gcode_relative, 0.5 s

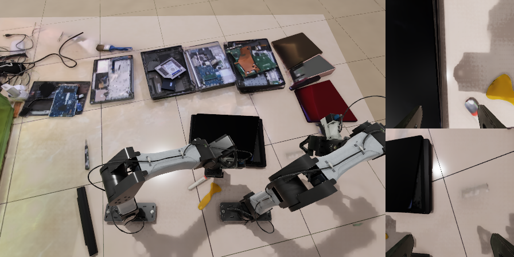R 198 -459 207, 42 16 -89, -7 -97 -21, 85. L 170 -125 87, 14 -30 -94, -98 8 -17, 63. Camera -90 -26 904, 47 0 -88, 0 -100 -1

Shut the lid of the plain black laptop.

T1 G91 G1 X0.0 Y0.0 Z0.0 A0.0 B0.0 C0.0 S85.0
T2 G91 G1 X-29.8 Y61.9 Z51.5 A-0.1 B-0.2 C0.1 S61.8
